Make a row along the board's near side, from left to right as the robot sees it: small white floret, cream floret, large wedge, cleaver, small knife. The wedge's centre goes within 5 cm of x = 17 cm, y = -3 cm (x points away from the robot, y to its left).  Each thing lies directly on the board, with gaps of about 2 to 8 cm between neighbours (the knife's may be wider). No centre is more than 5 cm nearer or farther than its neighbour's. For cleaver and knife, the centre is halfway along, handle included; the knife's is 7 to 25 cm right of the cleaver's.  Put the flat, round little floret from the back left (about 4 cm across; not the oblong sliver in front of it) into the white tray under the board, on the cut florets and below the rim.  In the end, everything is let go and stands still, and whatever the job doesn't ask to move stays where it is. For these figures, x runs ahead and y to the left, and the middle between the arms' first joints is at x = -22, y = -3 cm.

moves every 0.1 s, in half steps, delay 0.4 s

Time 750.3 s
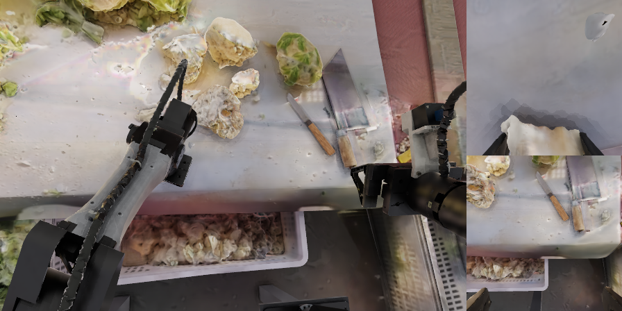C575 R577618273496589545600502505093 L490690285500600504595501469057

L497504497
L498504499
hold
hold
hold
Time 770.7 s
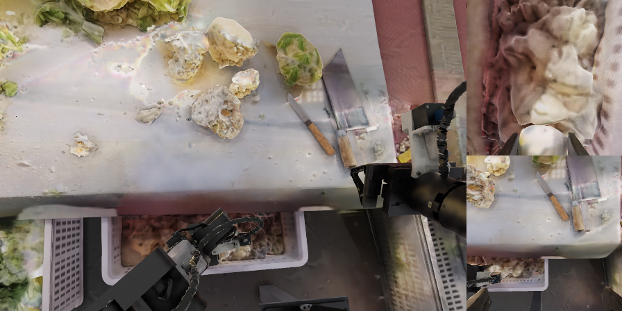C575 R577618273496589545600502505093 L517721243527596507514503401040

L470524476491500508500
L470522476491500508518
L470522476491500508518
L469522475491500508511
L472520475491500508500
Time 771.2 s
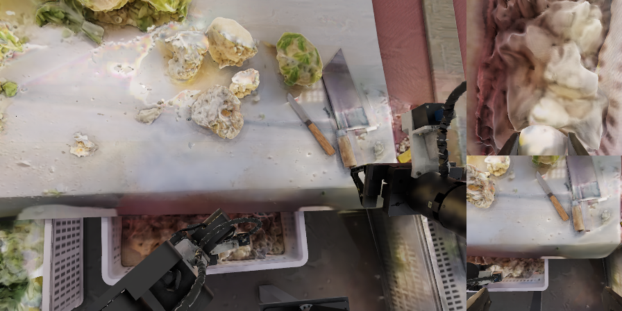C575 R577618273496589545600502505093 L517724243527596507514504401040

L479514481492502507500
L490506490
L495502493
L498500493
L498500493
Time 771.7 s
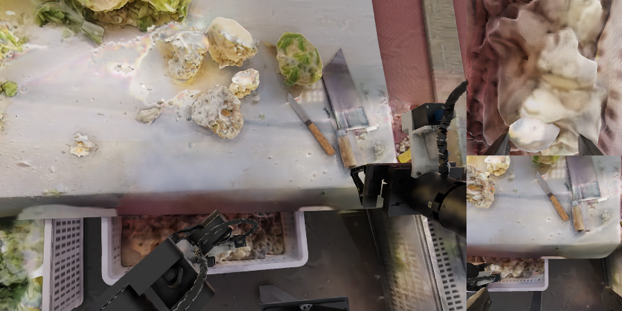C575 R577618273496589545600502505093 L514726241525597505514502401057

L499500494
hold
hold
hold
hold
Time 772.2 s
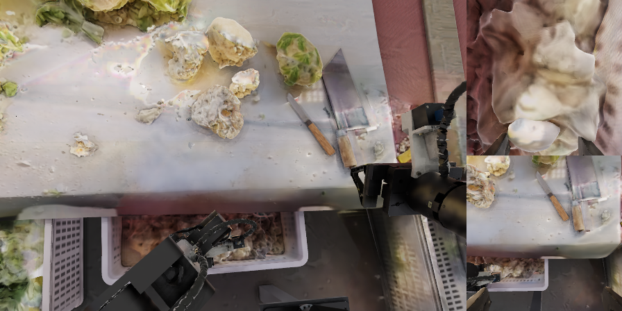C575 R577618273496589545600502505093 L513726240524597504513500401057

hold
R503520515496494499495 L502470501
R505540532493488497495 L502440501
R505544535491488498500 L505434504
R504552542490484497492 L508418506
R505552545491482495493 L500416500
R505560551491480495500 L498406499
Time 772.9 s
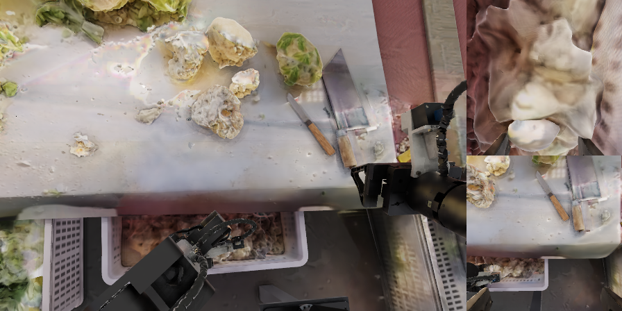C575 R577619274496589544600502506090 L513726240523597502513499401057

R504550542493482497500 L503420503
R504552542493482497492 L505418504501494498500
R505552545493480497492 L500418500500490500500
R505562551490478497500 L500404500501484498500
R503554541491482498500 L505416507504484498500
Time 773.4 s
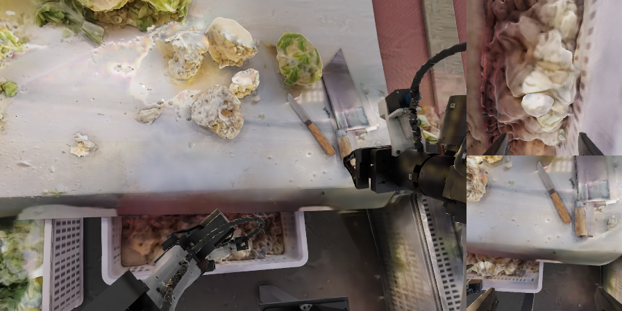C575 R579629282494593536599500514082 L513711240524597503513500401057

R503552541493480497493 L505416507504478498500
R503548544493480497493 L502416504503474500500
R505558551490478497500 L501402506506468499500
R506546543493482497500 L502414510507472498500
R506544543494482495492 L488416511507470501500
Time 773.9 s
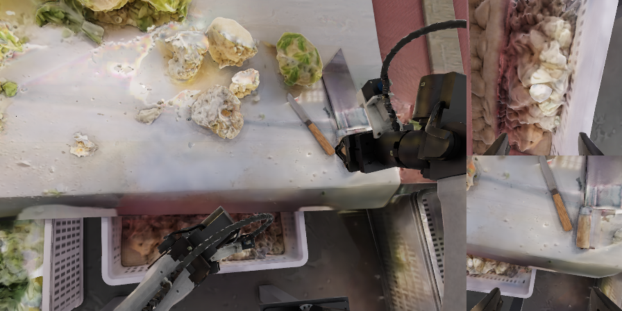C575 R580641290493596528597500524073 L514696240526597505519500402057

R508540545494480495492 L472418513506466502500
R507550555492478494500 L463408514507462501500
R506544541492482494500 L472420516508470499500
R504546537491480495492 L452434521507468498500
R504544539489480494492 L433448526507466498500
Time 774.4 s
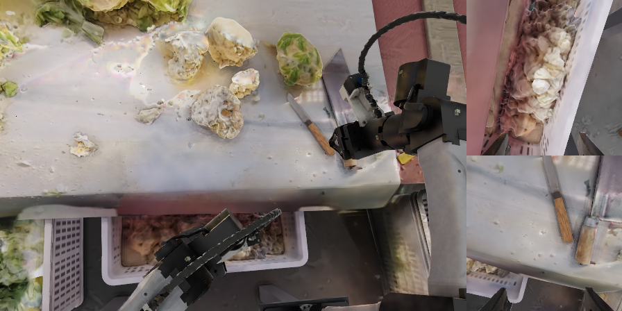C575 R581652297492598520594501533062 L514682240525596509533500405057

R505552551489478494500 L416446527508462499500
R502550532487480494500 L435456520508472499500
R499556520484480495492 L430470513506472502500
R501556518484480495492 L422478514504472501500
R501562524484478495500 L407476520506466499500
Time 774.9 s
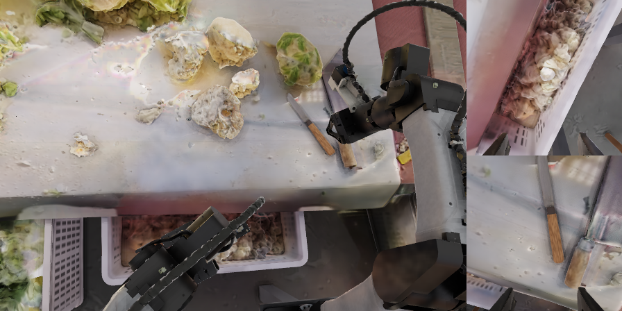C575 R583661307492599515590501543053 L506670243525596515549501413057

R500556513484482495500 L426476515507474501500
R497536497487486497500 L432476512506478499500
R495512491491490498500 L427478511506478499500
R496500492494492498500 L412476516506472499500
R496500492494494498500 L433478510506480499500
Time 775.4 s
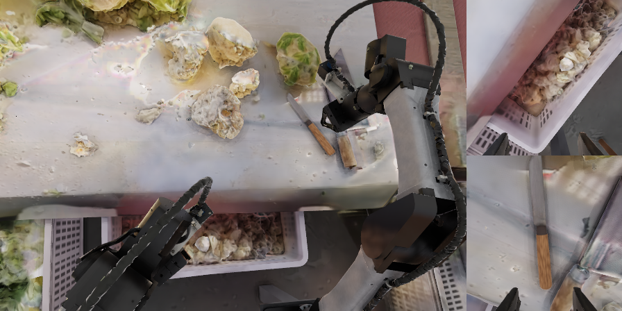C575 R584673315494599508586501552045 L492664247522595522566502425057

R495500491493496499500 L437480508506482499500
R493502489493496499500 L433476510507482498500
R495504491494498501500 L418470516508476496500
R496508492494498501500 L437470514507482498500
R499508494 L442466515510484498500
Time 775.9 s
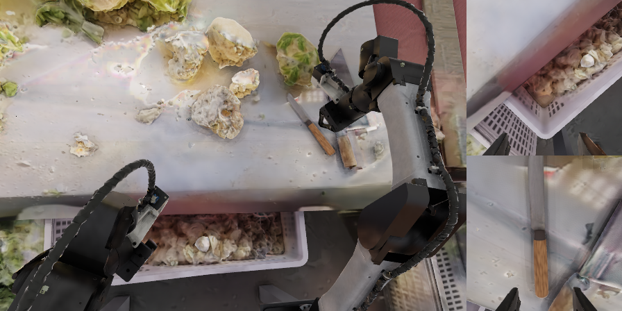C575 R585675315494600506584501555045 L477660250518595527579503438057

R501506496 L438460519511484499500
L423458525513476497500
L441462522511484499500
L441464522510484498500
L436464522510482498500
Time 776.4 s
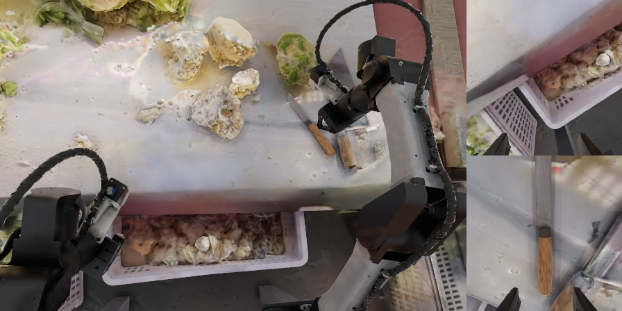C575 R584676314494600503583503556045 L463658251515594529588501453057

L423462525511478499500
L438464522510484500500
L451468519510488500500
L456470519510488500500
L456470516509488502500
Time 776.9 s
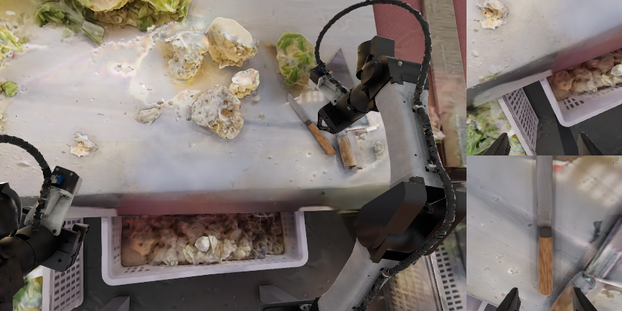C575 R584676314494600502583503556045 L449654254511593534595500469057

L461472517509490502500
L467472515509492502500
L473476514509494502500
L477476512509494502500
L477476512509494502500
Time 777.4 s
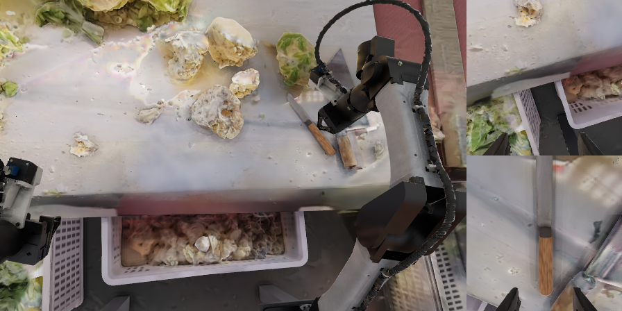C575 R584676314494600502583503556045 L438651257508593536598499480057

L477476512507494503500
L476476514507494503500
L482478513507496503500
L487480510506498502500
L491480508507498503500
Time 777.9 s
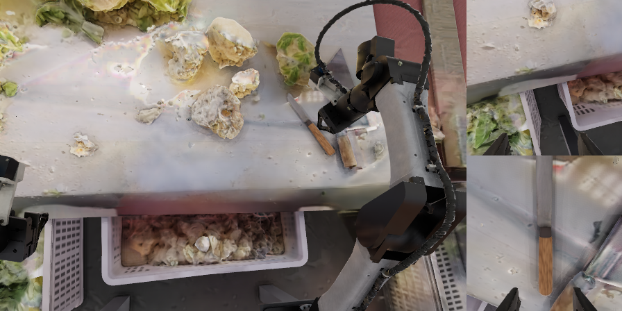C575 R584676314494600503583503556045 L434650258507592537599498485057

L492480509507498503500
L492480509507498503500
L492480509507498503500
L494482508506498502500
L495488503
